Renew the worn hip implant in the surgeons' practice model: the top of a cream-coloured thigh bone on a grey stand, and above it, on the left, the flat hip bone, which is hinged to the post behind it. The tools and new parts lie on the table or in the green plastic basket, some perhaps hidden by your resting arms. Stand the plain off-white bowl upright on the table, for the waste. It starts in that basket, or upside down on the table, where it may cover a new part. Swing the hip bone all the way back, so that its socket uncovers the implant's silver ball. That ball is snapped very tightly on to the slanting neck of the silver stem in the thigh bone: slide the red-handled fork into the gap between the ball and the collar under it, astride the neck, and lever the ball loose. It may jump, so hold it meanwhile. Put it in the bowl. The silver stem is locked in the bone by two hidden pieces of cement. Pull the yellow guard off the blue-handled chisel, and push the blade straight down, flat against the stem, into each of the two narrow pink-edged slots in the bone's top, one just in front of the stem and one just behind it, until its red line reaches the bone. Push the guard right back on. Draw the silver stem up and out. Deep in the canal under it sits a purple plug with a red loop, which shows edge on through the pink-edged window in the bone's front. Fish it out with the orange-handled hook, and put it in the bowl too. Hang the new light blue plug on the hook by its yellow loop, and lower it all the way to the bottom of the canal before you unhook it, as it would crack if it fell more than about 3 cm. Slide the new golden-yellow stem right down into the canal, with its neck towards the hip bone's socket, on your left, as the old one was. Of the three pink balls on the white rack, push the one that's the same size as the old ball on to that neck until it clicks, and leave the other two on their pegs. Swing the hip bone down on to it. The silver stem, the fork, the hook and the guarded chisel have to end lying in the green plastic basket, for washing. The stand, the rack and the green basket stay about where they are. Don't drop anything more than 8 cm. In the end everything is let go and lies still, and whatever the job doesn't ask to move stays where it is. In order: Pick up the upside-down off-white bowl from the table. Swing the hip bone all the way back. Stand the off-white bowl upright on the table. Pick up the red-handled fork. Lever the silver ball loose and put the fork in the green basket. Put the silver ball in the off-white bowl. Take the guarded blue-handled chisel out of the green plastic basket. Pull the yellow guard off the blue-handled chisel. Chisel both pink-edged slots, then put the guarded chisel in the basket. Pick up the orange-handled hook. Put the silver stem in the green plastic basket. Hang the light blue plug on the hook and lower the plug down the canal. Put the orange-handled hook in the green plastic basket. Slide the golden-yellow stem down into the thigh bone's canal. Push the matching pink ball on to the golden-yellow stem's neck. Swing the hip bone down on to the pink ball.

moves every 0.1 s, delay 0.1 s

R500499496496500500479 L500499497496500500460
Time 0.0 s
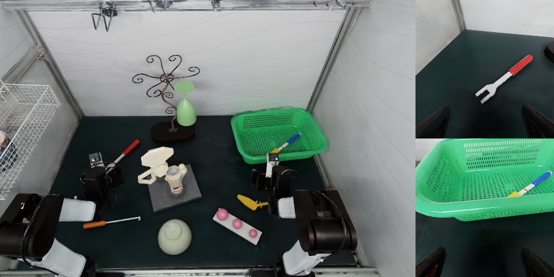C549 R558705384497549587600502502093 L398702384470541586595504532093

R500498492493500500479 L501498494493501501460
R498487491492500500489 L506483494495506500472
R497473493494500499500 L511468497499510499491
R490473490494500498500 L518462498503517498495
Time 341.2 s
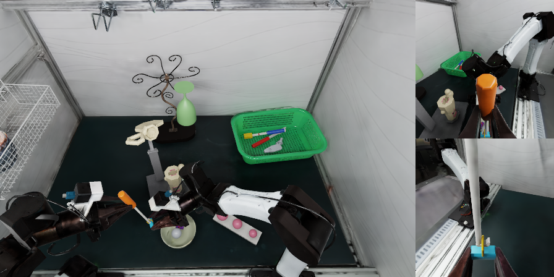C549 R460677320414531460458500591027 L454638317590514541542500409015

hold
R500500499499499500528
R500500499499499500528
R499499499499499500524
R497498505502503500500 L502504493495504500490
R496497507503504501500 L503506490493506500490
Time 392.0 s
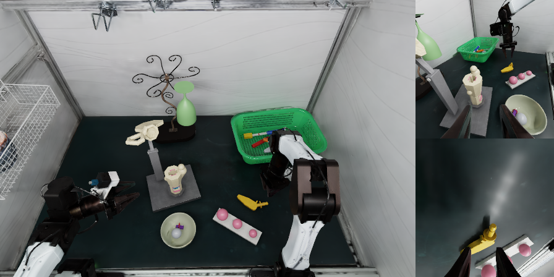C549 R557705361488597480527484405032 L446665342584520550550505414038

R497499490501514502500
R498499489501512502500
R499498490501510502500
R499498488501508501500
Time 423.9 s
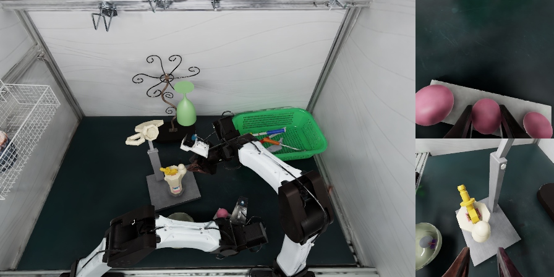C549 R486674370422562507512503599035 L528715334521576561595500468035

L499500500500500500466
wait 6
L498499500500500501490
L497497500
L495491499500500503490
L494485499499500504490
L495476499
L497467500500500501490
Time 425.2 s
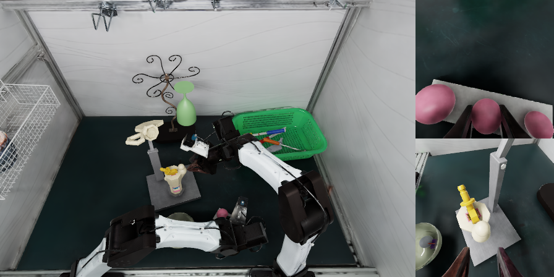C549 R486674370422562507512503599035 L527714334520577561595502468035

L500466500500500499490
L502464500501500497490
L502467501501499496490
L502471501501499496490
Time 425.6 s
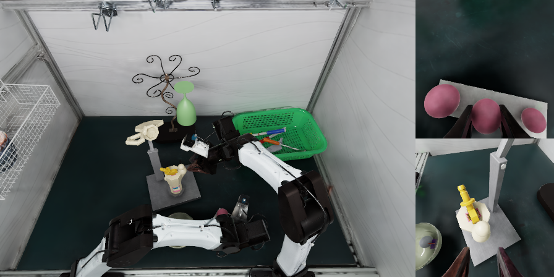C549 R486674370422562507512503599035 L527710334518578560594503467035

L502475501501499496490
L501477501501499496490
L502477501501499496490
L502477501501499495490
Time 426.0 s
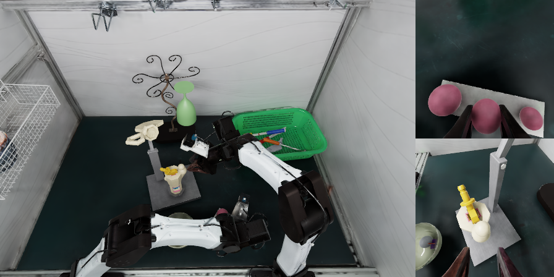C549 R486674370422562507512503599035 L527709334518578560594504467035

L503479501501499495490
L503484501501500496490
L501494500
L500502500
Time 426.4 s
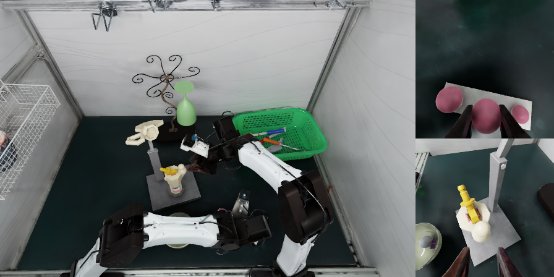C549 R486674370422562507512503599035 L528703334522577561595499467035

L499505500
L499504500
L499504500
L499504500
L499504500
L499504500
L499504500
L499504500
L499504500
L498504500
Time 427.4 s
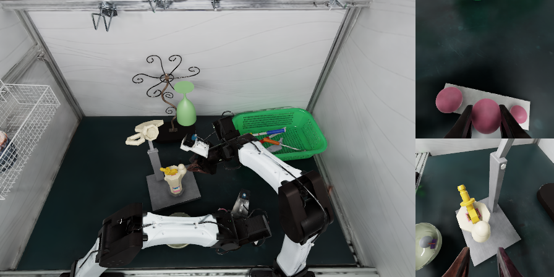C549 R486674370422562507512503599035 L528703335522576561595499467035

L499503500
L499503500
hold
hold
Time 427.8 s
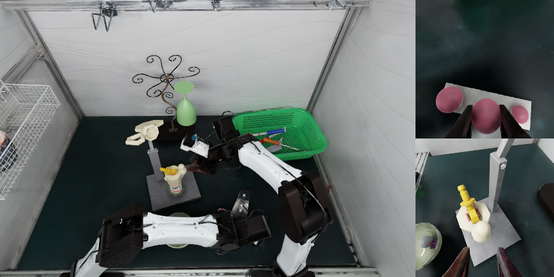C549 R486674370422562507512503599035 L528703334522577561595499467035

L501495501501504498490
L501488501502509496490
L492475503503516493490
L486456505503521489490
L477440508504524484490
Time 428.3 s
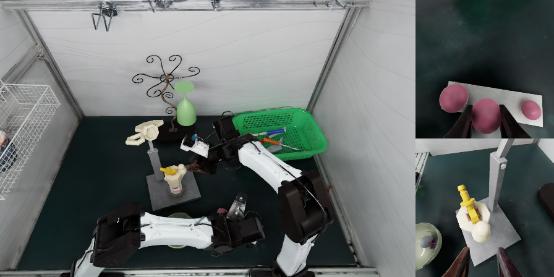C549 R486674370422562507512503599035 L521705334526576559591502458035

L474433509505526482490
L469438507506528482490
L467444504507529483490
L467450502508530483490
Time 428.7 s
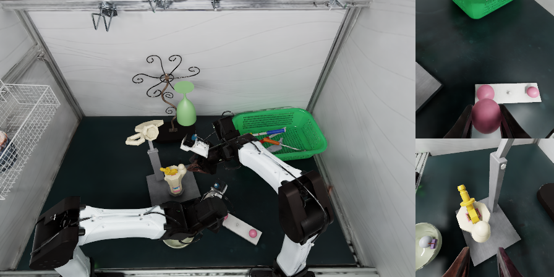C549 R486674370422562507512503599035 L505688339547569555581492441035

L468452501509530482490
L473455500509529482490
L477458498510528483490
L486463495510525485490
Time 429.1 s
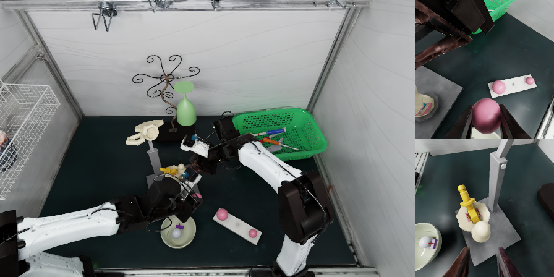C549 R486674370422562507512503599035 L489678343565558549567486427035

L486466495511524485490
L483467497512523485490
L482468499512521485490
L480466501514520485490
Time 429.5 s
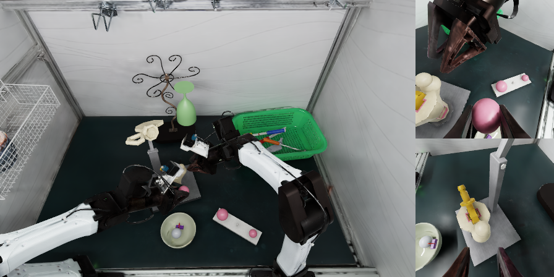C549 R486674370422562507512503599035 L481674346575549544558485420035

L480466502516521484490
L482470501515520486490
L481472502517520487490
L481473503518521487490
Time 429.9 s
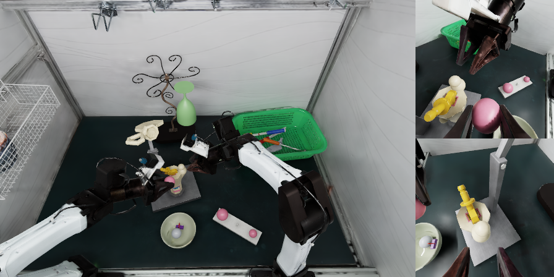C549 R486674370422562507512503599035 L470669351582538542550487414035

L483476502517519488490
L483480505517520489490
L484483505518520490490
L485484505517519491490
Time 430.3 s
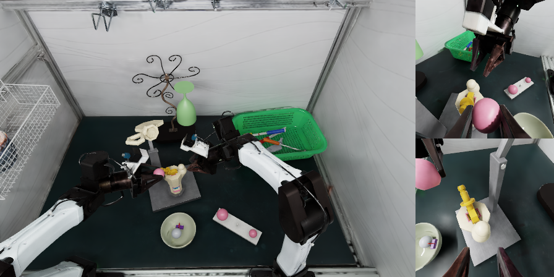C549 R486674370422562507512503599035 L461667357588527539542492409035

L488485505517518492490
L494484502517517493490
L496483504517515493490
L499479501515513494490
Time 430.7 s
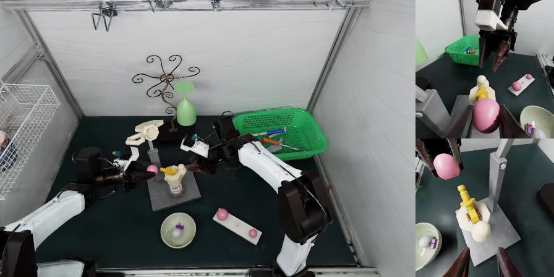C549 R486674370422562507512503599035 L455669362592520533534496406035

L503480500514511495490
L506482499512509496490
L507487500510508497490
L508490500508508497490
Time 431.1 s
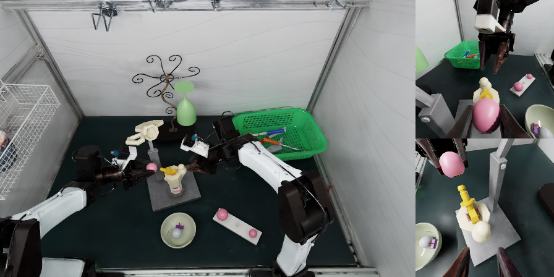C549 R486674370422562507512503599035 L455669364594516530530501405035

L508491498507507497490
L509491497506507497490
L509491495506507497490
L508492494504507498490
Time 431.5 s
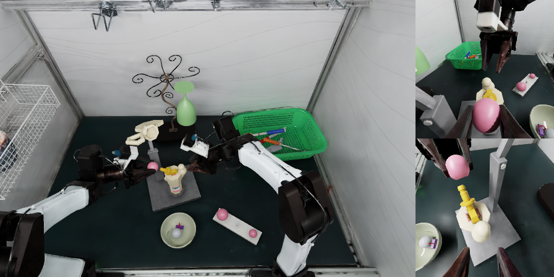C549 R486674370422562507512503599035 L456670365594515530530504405035

L506492494503506498490
L505492493503506498490
L505492493503506498490
L505492493503506498490
L504492494503506498490
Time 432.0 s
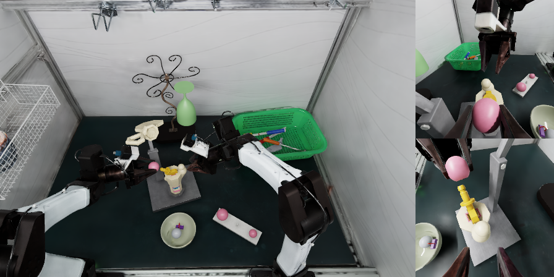C549 R486674370422562507512503599035 L456670365595514529528505404035

L503493496502504498490
L502494498502503499490
L501496500
L500497501
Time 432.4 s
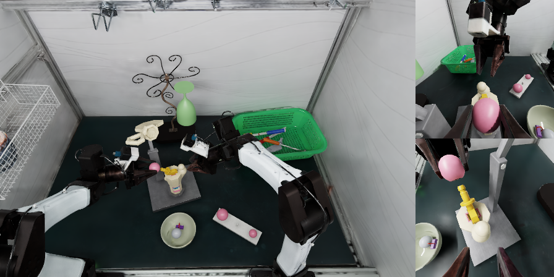C549 R486674370422562507512503599035 L457668364596512525524506403035

hold
hold
hold
hold
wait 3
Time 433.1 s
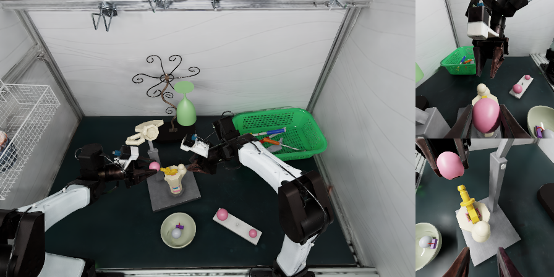C549 R486674370422562507512503599035 L457668364596512524524507403035

L500501502
L501500503501499500490
L502502503
L503504503
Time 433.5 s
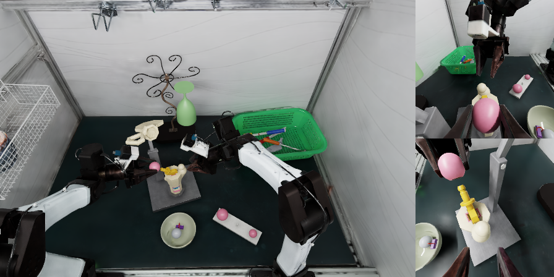C549 R486674370422562507512503599035 L457668364596512524524506403035

L503504502
L502505502
L502504501
L502505501
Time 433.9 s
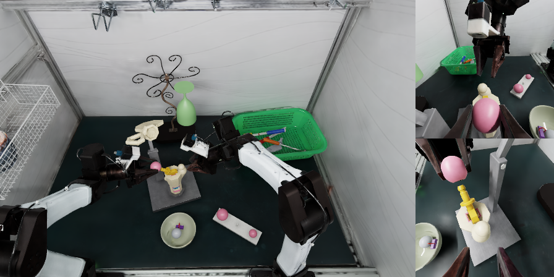C549 R486674370422562507512503599035 L458669365596512524523508403035

L503506501
L503507500
L503507500
L503507500
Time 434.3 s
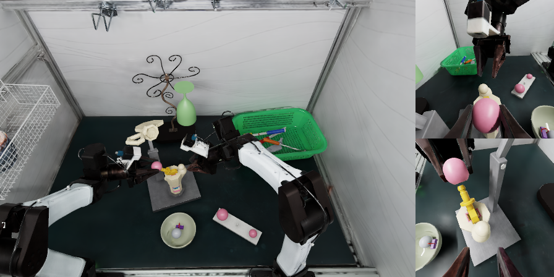C549 R486674370422562507512503599035 L459669365596511524523509403035

L503508500
L502509499497499499490
L501509499497499499490
L501508498497499500490
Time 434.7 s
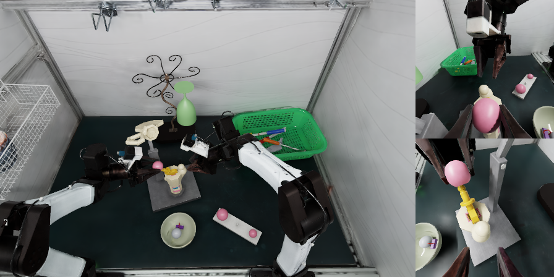C549 R486674370422562507512503599035 L460669366597511524523510403035

L501508497497499500490
L500509497496499500490
L500509497496499500490
L501508497496499500490
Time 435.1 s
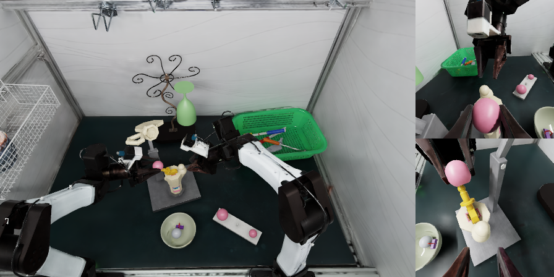C549 R486674370422562507512503599035 L460669366597510524523510403035

L501508498496499501490
L500508498496499501490
L501508498496499501490
L501507497496500501490
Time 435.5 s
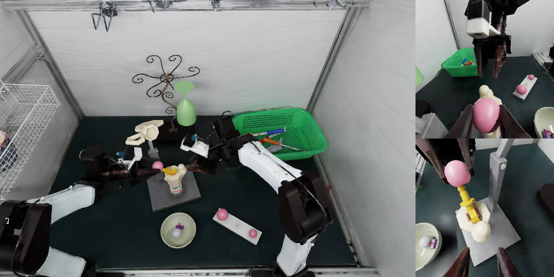C549 R486674370422562507512503599035 L460669366596510525523511403035

L501506498496500501490
L501506498496500501490
L501506498496500501490
L501506498497500501490
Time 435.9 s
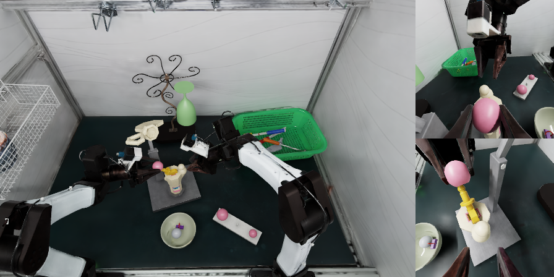C549 R486674370422562507512503599035 L460669366596510525524510403035

L501506498497500501490
L501506498497500500490
L501506498497501500490
L501506498497501500490
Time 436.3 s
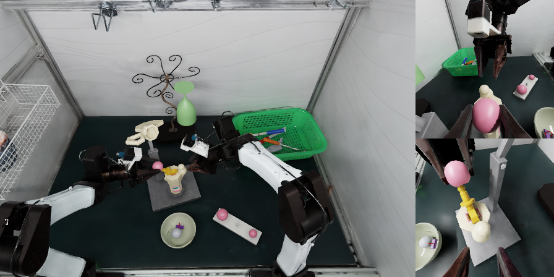C549 R486674370422562507512503599035 L460669365596510525524510404035

L501506498497501501490
L501506498
L501506498
L501505498
L500506498497500500490
L500507497
L499507497
L499508497
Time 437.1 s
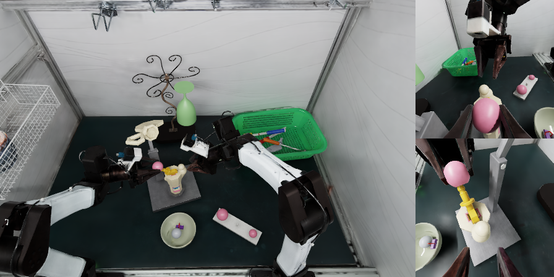C549 R486674370422562507512503599035 L460670365596510526525510404035

L499508497497500500490
L499509497497499500490
L499509497496499500490
L499508497496500500490
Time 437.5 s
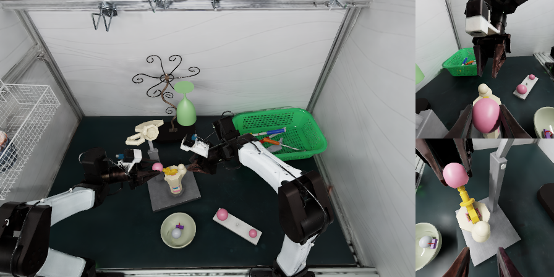C549 R486674370422562507512503599035 L460671365596510526526510404035

L499501500
L499500500
L500500500
L500500501
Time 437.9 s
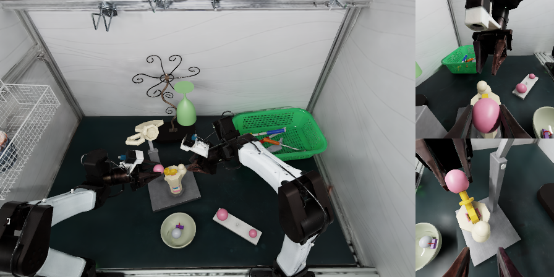C549 R486674370422562507512503599035 L460672364596511527526508404035

L500500500
L500500500
hold
hold
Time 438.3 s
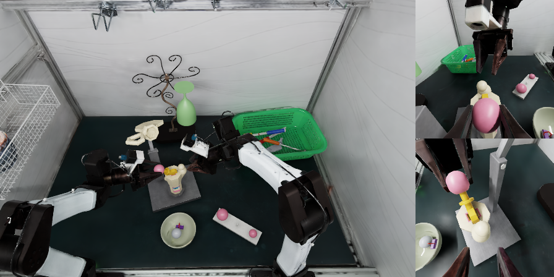C549 R486674370422562507512503599035 L460673365596511527526507404035

hold
hold
hold
hold
hold
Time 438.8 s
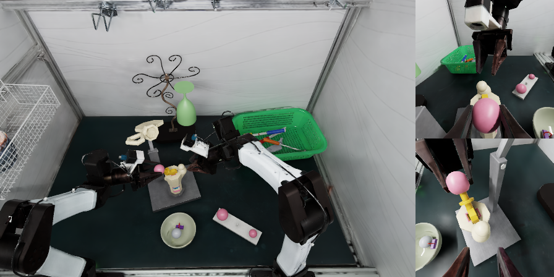C549 R486674370422562507512503599035 L461673365596511527526507404035

hold
L500499500
L502500501501501500490
L503502501
L504504502499501501490
L504507501497500501490
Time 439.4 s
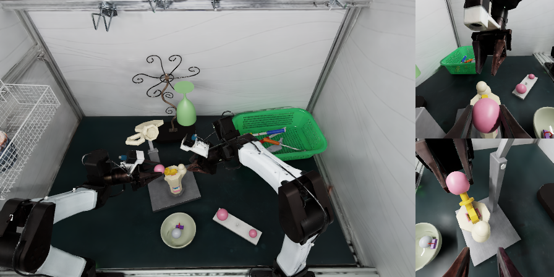C549 R486674370422562507512503599035 L461673365596510526525508404035

L504509501495500502490
L504512500494499502490
L504515500493499502490
L504516500492499503490
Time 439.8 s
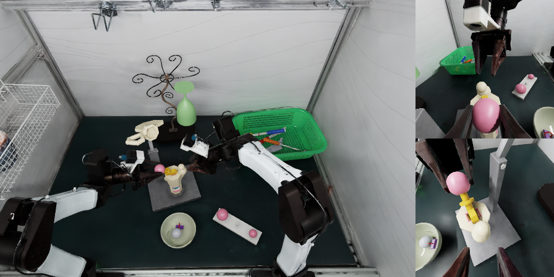C549 R486674370422562507512503599035 L461673365596510525524508403035

L504518499491499503490
L503515499492499503490
L503515499492499503490
L503514499493499502490
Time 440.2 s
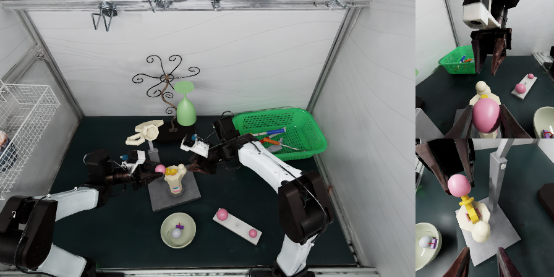C549 R486674370422562507512503599035 L461674365596510525524507403035

L503514499493499502490
L502511500495499502490
L501507501497498501490
L500504501498499501490
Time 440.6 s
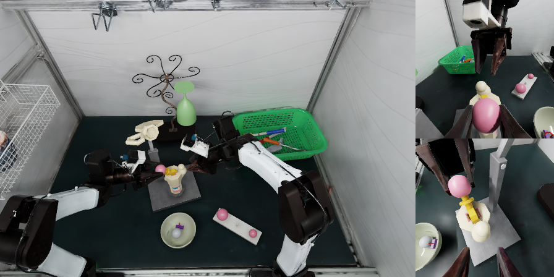C549 R486674370422562507512503599035 L461674365596510525524507403035

L500501501500499501490
L500500502
L500499502501499500490
L500500502
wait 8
L500500502500499501520
L500500502500499501520
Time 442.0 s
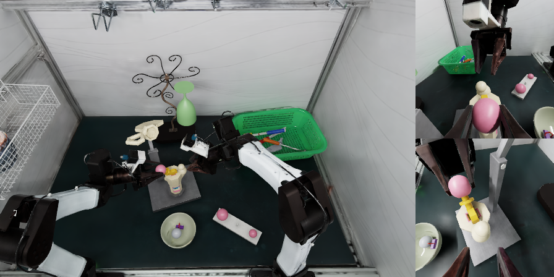C549 R486674370422562507512503599035 L462674365596510524524507403035

L500499502500499501518
L500493502505499500500
L501488503507500499500
L501488502507500499500
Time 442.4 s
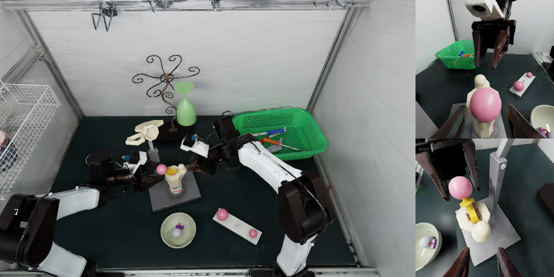C549 R486674370422562507512503599035 L461677365596513525525501403053

L501488501507501499500
L500489500506501499500
L494491495504502499500
L489493491502504499500
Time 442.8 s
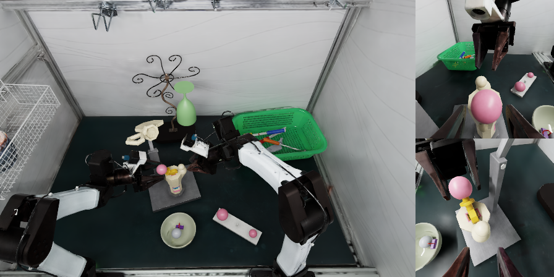C549 R486674370422562507512503599035 L461676365596512525525504403053

L477493488498504498500
L467495486493503498500
L464492490487499496500
L467488492482497493500
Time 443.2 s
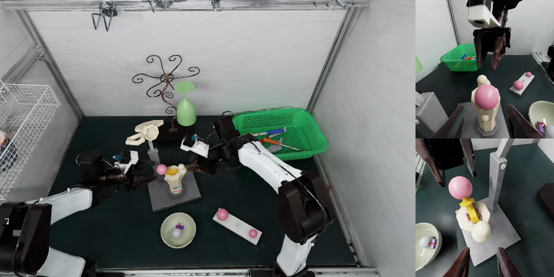C549 R486674370422562507512503599035 L453673364596511526526503404053

L475485495477496491500
L479485497473495489500
L483485497470495489500
L484485497470495488500
